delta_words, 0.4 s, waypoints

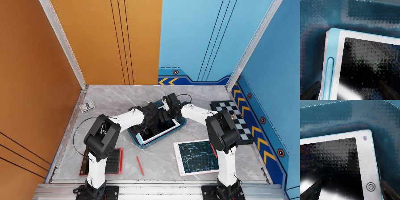R 113 835 568, -21 87 44, 93 4 37, 95. L -61 835 478, -17 94 31, 80 -5 60, 94. Camera 875, 0 77 64, 100 0 0

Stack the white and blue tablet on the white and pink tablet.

R left 8 down 1 near 7 tipnear 2 ccw 2 tipleft 2 close 1 L right 13 away 8 tipaway 1 cw 1 tipright 3
